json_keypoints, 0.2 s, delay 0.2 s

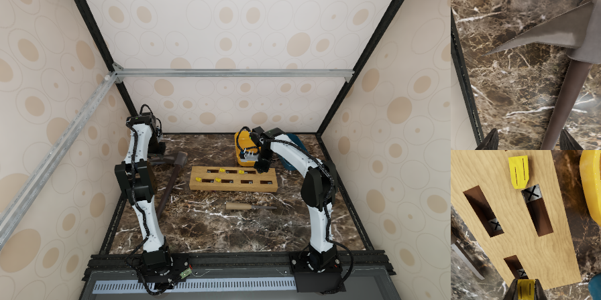R 374 -116 127, 3 2 -100, 92 -39 2, 16. L 436 393 157, 9 10 -99, -4 -99 -11, 55. Camera -127 72 886, 64 -2 -77, -2 -100 1
{"right": {"points": [370.3, -117.7, 247.2, 357.5, -108.8, 126.9, 390.3, -122.6, 127.7]}, "left": {"points": [425.5, 381.1, 276.3, 434.6, 355.9, 153.4, 437.8, 430.7, 161.4]}}

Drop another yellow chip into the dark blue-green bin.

{"right": {"points": [406.1, -170.5, 251.9, 405.4, -164.0, 131.7, 422.9, -174.1, 132.7]}, "left": {"points": [425.4, 380.9, 276.5, 434.4, 355.2, 153.6, 437.6, 430.9, 161.6]}}
